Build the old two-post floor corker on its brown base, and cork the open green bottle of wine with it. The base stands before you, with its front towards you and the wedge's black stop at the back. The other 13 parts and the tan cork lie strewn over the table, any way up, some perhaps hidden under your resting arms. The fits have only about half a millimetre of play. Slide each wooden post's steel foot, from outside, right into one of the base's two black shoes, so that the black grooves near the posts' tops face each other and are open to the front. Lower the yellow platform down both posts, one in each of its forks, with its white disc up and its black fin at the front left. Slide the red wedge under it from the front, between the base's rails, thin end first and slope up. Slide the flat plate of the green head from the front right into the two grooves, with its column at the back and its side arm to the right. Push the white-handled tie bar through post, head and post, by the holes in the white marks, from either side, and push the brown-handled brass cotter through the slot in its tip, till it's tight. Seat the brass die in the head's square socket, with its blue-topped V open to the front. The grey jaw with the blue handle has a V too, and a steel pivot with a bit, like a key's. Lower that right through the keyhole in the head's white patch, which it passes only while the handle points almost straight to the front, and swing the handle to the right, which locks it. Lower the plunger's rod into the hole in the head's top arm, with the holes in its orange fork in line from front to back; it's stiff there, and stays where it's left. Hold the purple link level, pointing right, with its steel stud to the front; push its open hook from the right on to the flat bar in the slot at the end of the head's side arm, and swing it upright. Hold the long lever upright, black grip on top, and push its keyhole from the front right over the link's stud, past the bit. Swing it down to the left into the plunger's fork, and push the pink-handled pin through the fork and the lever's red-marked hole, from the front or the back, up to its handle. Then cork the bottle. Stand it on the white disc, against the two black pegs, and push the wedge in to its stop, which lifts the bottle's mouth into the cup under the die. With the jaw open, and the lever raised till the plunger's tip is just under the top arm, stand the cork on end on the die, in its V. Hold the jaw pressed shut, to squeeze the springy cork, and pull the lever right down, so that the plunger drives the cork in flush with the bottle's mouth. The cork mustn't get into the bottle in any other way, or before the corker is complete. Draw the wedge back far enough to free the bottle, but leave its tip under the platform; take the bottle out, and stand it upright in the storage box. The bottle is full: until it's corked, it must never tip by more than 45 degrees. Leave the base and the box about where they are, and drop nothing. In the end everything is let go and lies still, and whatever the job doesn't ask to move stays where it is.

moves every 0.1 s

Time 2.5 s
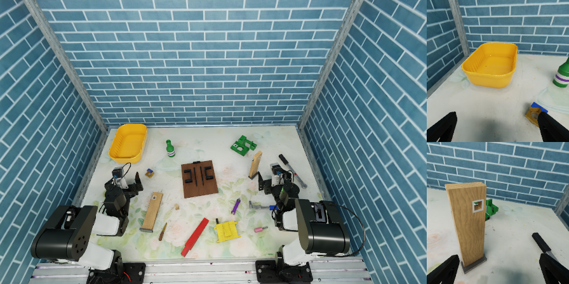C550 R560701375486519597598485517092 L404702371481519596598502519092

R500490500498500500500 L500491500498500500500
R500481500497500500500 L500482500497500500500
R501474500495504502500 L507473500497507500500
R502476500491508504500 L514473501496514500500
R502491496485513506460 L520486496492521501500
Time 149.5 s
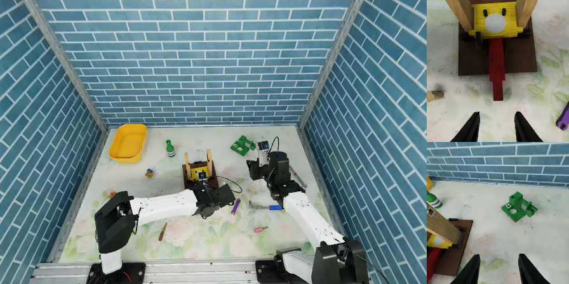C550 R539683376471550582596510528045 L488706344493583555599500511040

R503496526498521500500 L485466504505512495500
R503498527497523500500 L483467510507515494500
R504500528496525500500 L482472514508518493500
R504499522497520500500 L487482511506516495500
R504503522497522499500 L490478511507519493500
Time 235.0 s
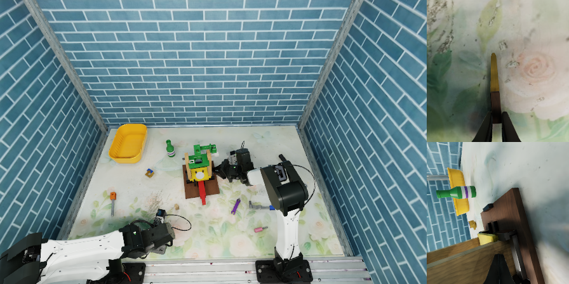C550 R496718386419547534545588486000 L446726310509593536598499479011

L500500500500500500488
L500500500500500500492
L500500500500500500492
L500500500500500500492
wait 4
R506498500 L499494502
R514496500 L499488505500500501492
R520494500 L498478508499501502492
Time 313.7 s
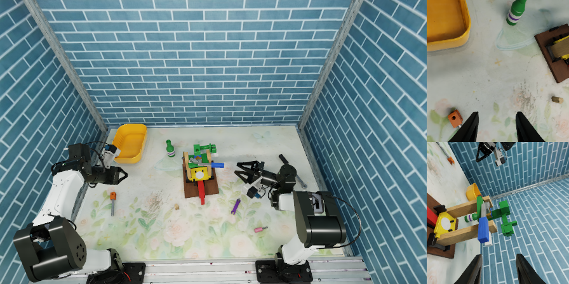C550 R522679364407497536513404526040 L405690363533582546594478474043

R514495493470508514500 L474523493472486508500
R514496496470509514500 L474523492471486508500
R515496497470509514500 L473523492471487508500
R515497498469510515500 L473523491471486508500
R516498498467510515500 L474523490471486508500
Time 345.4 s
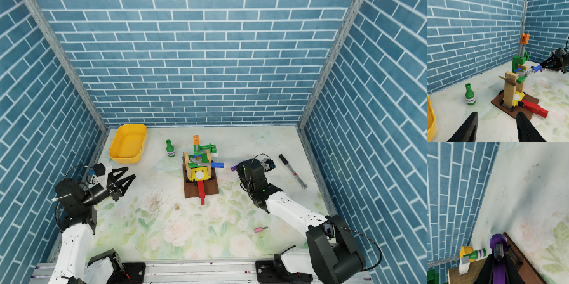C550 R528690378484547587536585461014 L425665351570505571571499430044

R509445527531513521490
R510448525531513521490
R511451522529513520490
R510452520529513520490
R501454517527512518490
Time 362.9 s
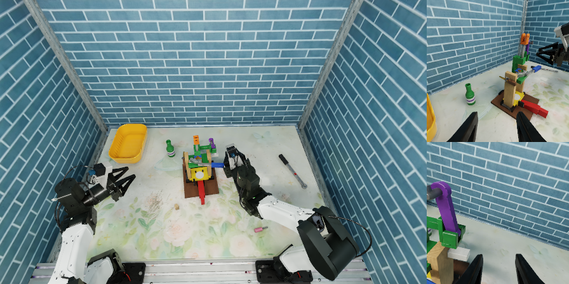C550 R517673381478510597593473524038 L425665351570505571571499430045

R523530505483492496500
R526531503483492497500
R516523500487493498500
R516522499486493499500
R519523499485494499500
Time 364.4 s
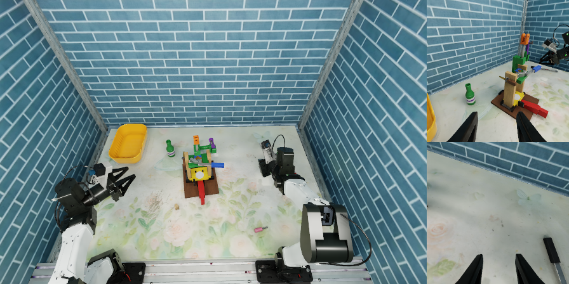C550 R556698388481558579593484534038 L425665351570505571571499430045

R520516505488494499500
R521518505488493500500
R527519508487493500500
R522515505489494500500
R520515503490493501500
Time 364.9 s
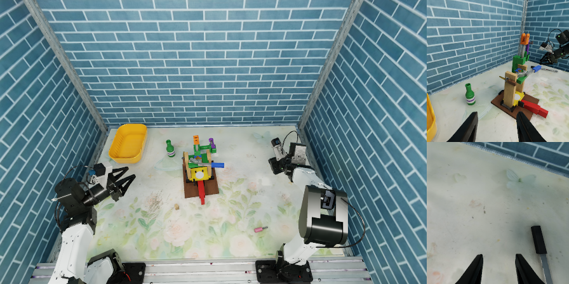C550 R569705391482569570592488536038 L425665351570505571571499430045

R521515503490493502500
R527518505489494503500
R520513502491495503500
R519513501492495504500
R519513501493495505500
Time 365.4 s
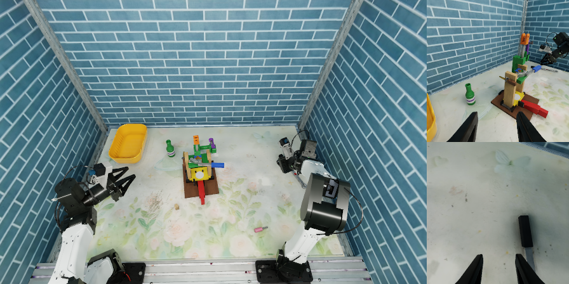C550 R580711394480576562592493538038 L425665351570505571571499430045

R520513503494495505500
R521515503495496504500
R515513503496496504500
R510511504497495504500
R508508504498496504500
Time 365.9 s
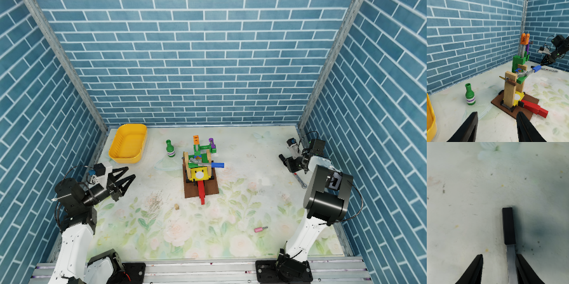C550 R590716396479578559593496538038 L425665351570505571571499430045

R506507504499496504500
R503506504499496504500
R501506504499496503500
R501506504499496503500
R501505503499497503500
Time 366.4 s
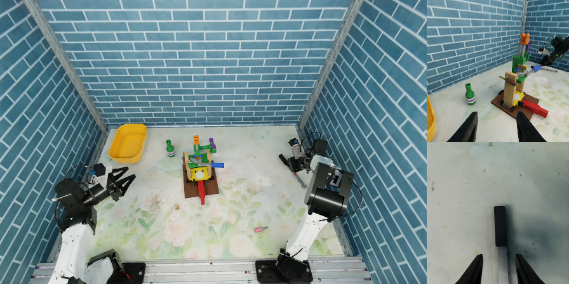C550 R593719397479578558592497538038 L425665351570505571571499430045

R502506503499497503500
R501505502499497503500
R499503502500497503500
R497501501500497503500
R496500501500496503500
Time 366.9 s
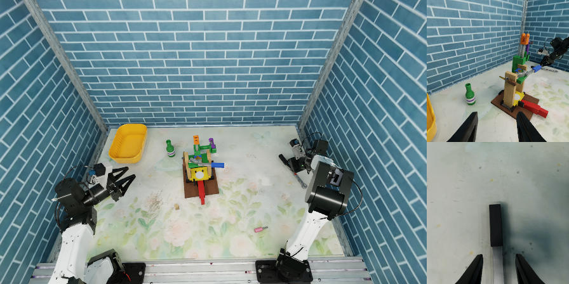C550 R594720398479579558592497538038 L425665351570505571571499430045

R496500501500496503500
R496500501500497504500
R497500500500497503500
R497501499499498502500
R498501499
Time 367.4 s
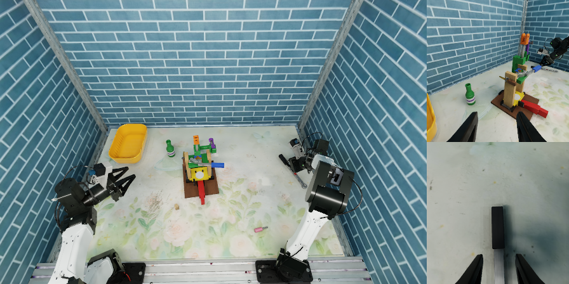C550 R594720398475578557591499541038 L425665351570505571571499430045

hold
hold
hold
hold
hold
R498505507
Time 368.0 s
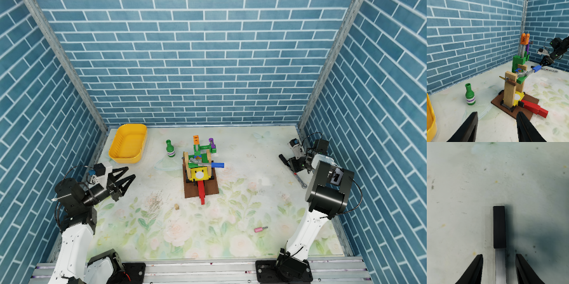C550 R594720398474578557591500541038 L425665351570505571571499430045

R496509511501501500500
R496512513
R495511513
R495508513
R497505512
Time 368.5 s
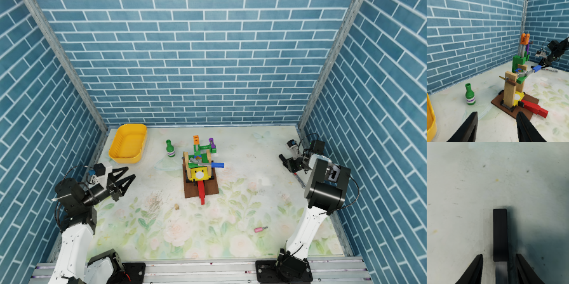C550 R592725401473578556591502541038 L425665351570505571571499430045

R498504511
R500502509
R500503508
R499504508
R499504508
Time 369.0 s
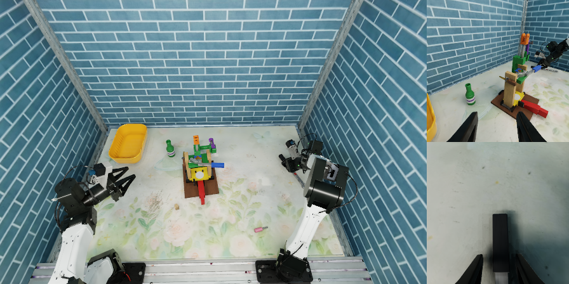C550 R591727402473578557591502541038 L425665351570505571571499430045

R499503507
R501501506
R502499505
R502499505
R502499504
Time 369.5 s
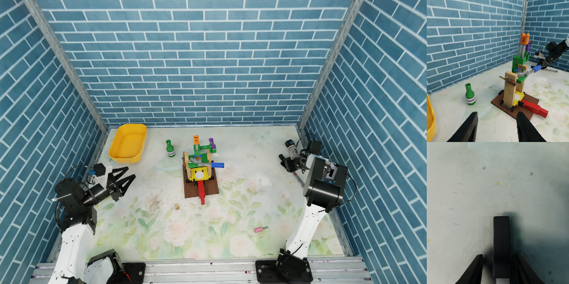C550 R591728403473578557591501541038 L425665351570505571571499430045

R502500504
R501500503
R501500502
hold
hold
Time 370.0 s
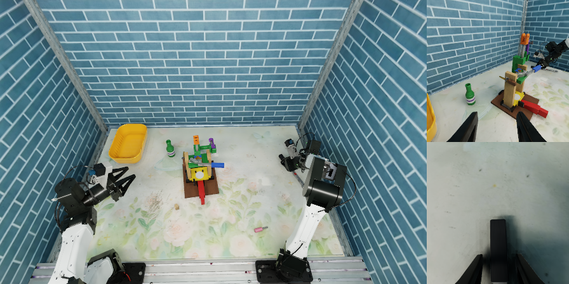C550 R591728404475578558592499540038 L425665351570505571571499430045

R500500499499500500462
R500501499499499500462
R500500499499499500483
R499500499499499500483
R499500499499499500483
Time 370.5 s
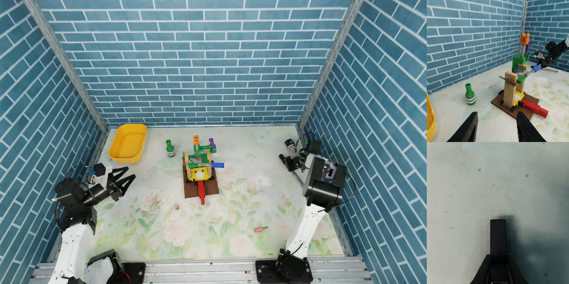C550 R591728404475578558592500540018 L425665351570505571571499430045

hold
hold
hold
hold
R500494500 L505498499495502495500
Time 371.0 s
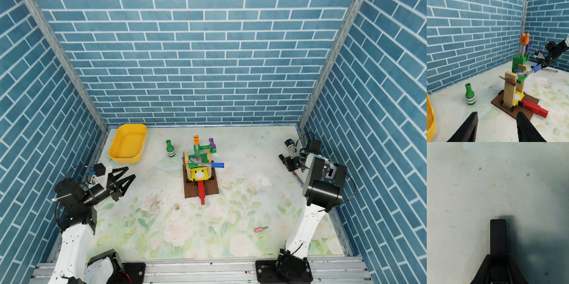C550 R591728404475578557592500540018 L425665351570505571571498430045

R499487499500500501490 L510496497490504490500
R499477498499500501490 L514494495485506485500
R498467497499500502490 L517491494483507482500
R489457495499501505490 L516490494483508483500
R480450492500502508490 L515488494484507484500
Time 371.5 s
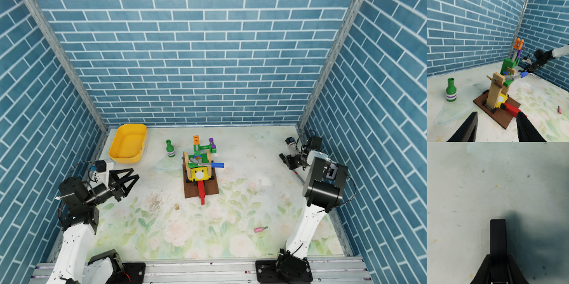C550 R590723403473580553592504540018 L430664350575505566564474428045

R476451491501502509490 L512487495487506487500
R468454490501501512490 L511487496488506488500
R463459487500501514490 L511487496489506488500
R459462484499501516490 L512488495489506488500
R467470486500501513490 L509489497492505491500
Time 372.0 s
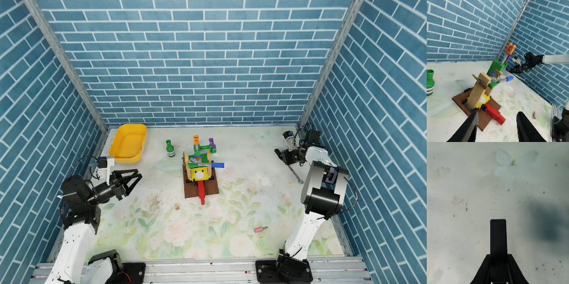C550 R580710400466578553591514539018 L434662348580503560554453430045

R466473483499500513490 L509490497492505492500
R464474481498500514490 L509490497492505492500
R458472478497500516490 L511489496491506491500
R466474483499500513490 L508489497493504493500
R466473482499500513490 L509489497493504492500
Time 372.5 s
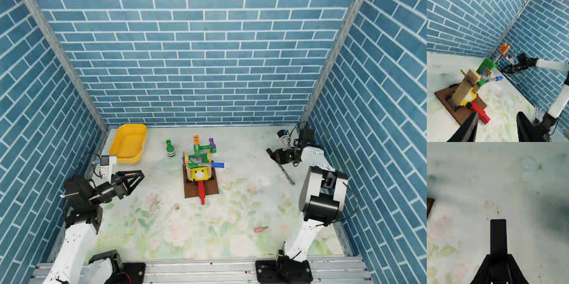C550 R568703395456574550588526539018 L437660347583502556546439435045

R465474480498500514490 L510488497492505492500
R459473476497499516490 L511487496491506490500
R454470475497499517490 L511488497490505490500
R454468476498500517490 L511488496489505489500
R456469476497501517490 L512489496489506490500
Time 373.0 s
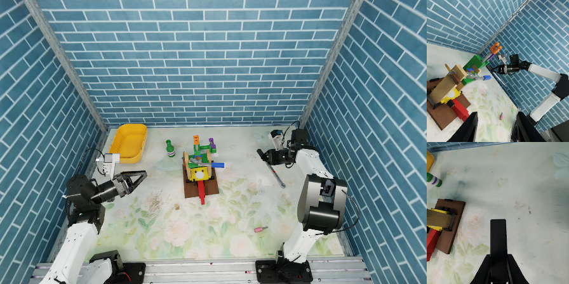C550 R553696388445570546583540539018 L441657345586499551533427441045

R457470477497501517490 L511489496488505489500
R457470479498501517490 L511491497488505489500
R457471479498501516490 L511490496488505489500
R470476485500501513490 L507494498492503492500
R471475486500501513490 L507495498491503492500
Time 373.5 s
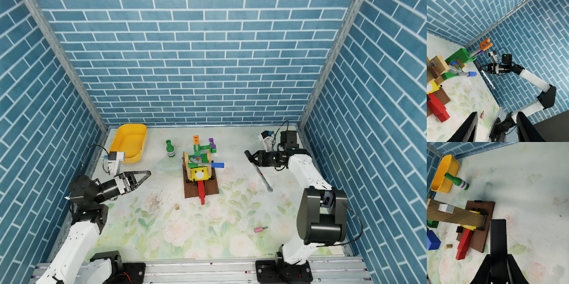C550 R538689381435563543576553536018 L445654344589495545520416450045

R469474486500501513490 L508496497491504491500
R462472482500501514490 L511496496489504490500
R469474485501500512490 L507497498492502492500
R470474485501500513490 L507495498492502492500
R470474485500500513490 L508495498491503491500
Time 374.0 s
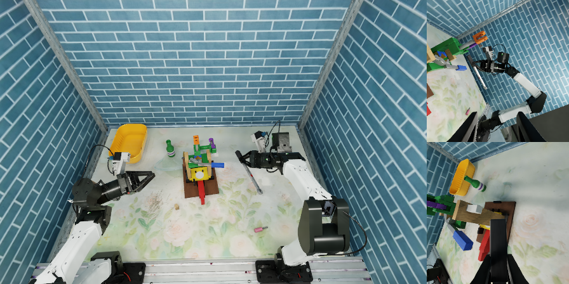C550 R527683376429557541570563534018 L449653342591491540509409459045

R466474481500499514490 L510496497490504490500
R460469478500498515490 L512495496488504489500
R462467478500499516490 L513493495488504489500
R467469481500500515490 L513492496489504490500
R468470481500499516490 L520493502492502492500
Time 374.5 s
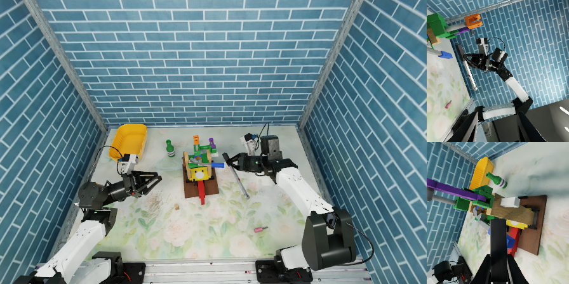C550 R512676368421549537560573532018 L455651339593486533496404472045

R467469481500499516490 L527494507494501494500
R467469481500499516490 L530493510496499496500
R467467480500498517490 L517492512498497498500
R467466480500498517490 L505492513501494499500
R470467481500499516490 L499495511502494499500
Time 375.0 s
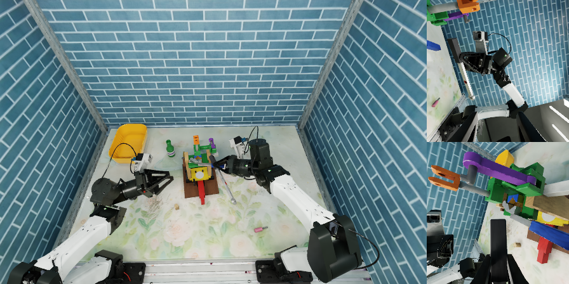C550 R498670360413538532547583530018 L464651339594485530491403478045

R469467479500498516490 L498496509502495499500
R470466478500499517490 L499496507502497500500
R473467479500499516490 L499496506502497500500
R474466477500499516490 L500496504
R475465477500499517490 L500497503
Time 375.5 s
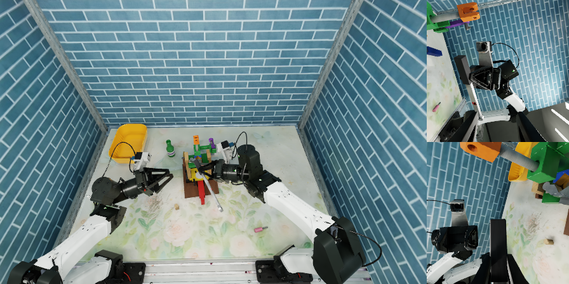C550 R485663350406526524532591527018 L464650341593484533492403477045

R477466476500499517490 L500499502
R484470482500500514490
R489471485501500513490
R493472487501500513490
R494474486501500512490
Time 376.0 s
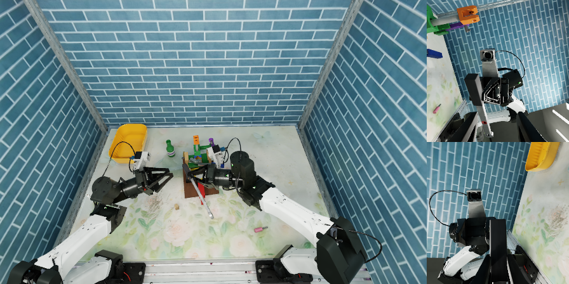C550 R477658342403517518521595523018 L464650341593484533492403476045

R495475487501500511490
R497476489502501510490
R499477490503501509490
R500479491503501509490
R501480492503501508490
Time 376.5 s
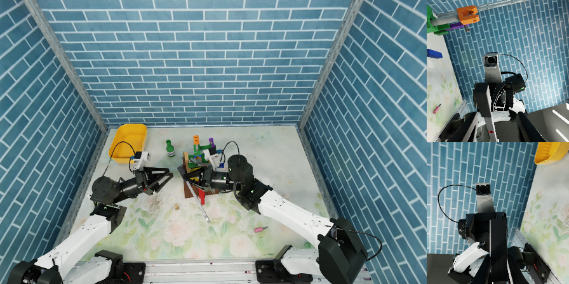C550 R474655339402512515515597521018 L464650341593484533492403476045

R501481492503501508490
R501482492503501508490
R502483494503501507490
R504483496503502506490
R505484498504502506490
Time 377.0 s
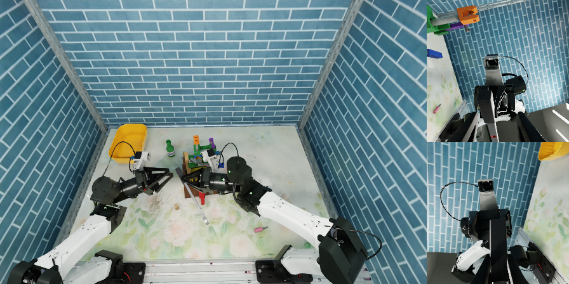C550 R472654337402510514513597520018 L464650341593484533492403476045

R505484498504502506490
R505484498504502506490
R505485498504502506490
R504486498504502505490
R503490499503501503490
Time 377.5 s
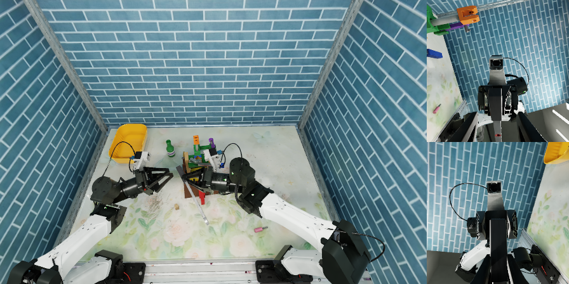C550 R474651336401505516509597522018 L464650341593484533492403476045

R501496500
hold
R500502501
R500503501
R500503501
R500502501
R500503500
R500503501
R500503500
R500502500
R500502500
R500502500 L505498502
R500502500 L510497505500499500500
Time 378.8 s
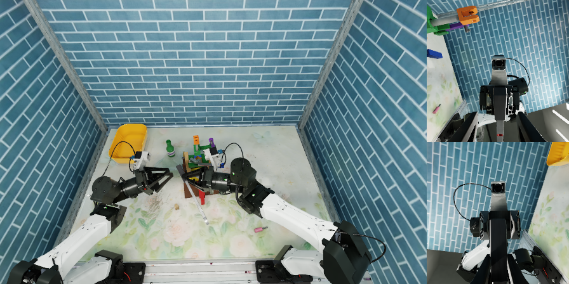C550 R474650336401504516508597523018 L464650342593484533492403477045

L513495506
L514496506
L508498506500497500500
L506499507500497500500
L505500507500497500500
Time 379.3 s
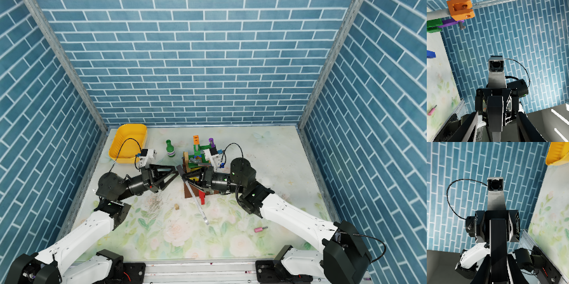C550 R474650336401505516508597523018 L469648343593484532491403478045

L508499507
L508498506
L506499505502497500500
L505499504502497500500
L506499504
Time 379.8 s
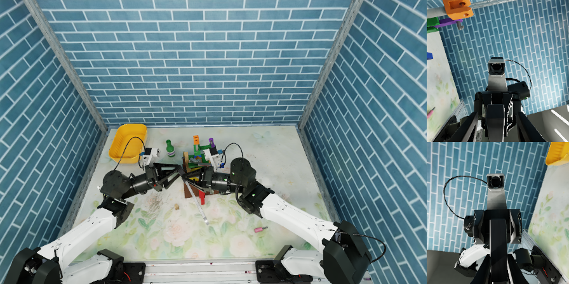C550 R474650336401505516508597523018 L472648343593484532491403478045

L505499504
L503499504
L501499504
L500500503
L500500502
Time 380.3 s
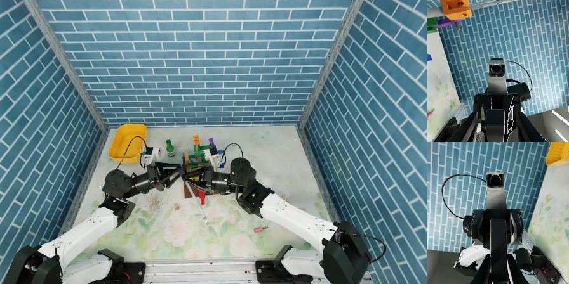C550 R474650336401505516509597523018 L473648344593484533492403477045

hold
hold
L500500501500500500460
L500500501500500500460
L500500500500501500476
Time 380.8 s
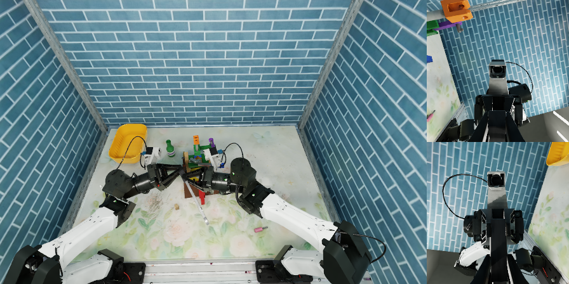C550 R474650336401504516508597523018 L473648344593484534492403477018

L500500500500501500483
L500500500500501500483
L500499500500501500483
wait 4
R499501500500500500514
R499501500500500500513
R499501500500500500511
